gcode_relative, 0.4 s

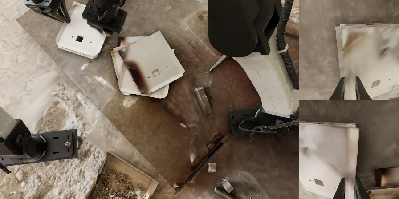R 324 107 34, 9 26 -96, -40 -87 -28, 16. L 384 230 36, -13 -25 -96, -42 -86 28, 17. Camera -10 2 516, 21 -1 -98, -12 -99 -1

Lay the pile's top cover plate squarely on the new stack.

T1 G91 G1 X-2.3 Y-4.8 Z-8.6 A-0.9 B0.8 C0.0 S15.5
T2 G91 G1 X-0.2 Y-1.3 Z-3.9 A0.0 B0.0 C-0.1 S15.9
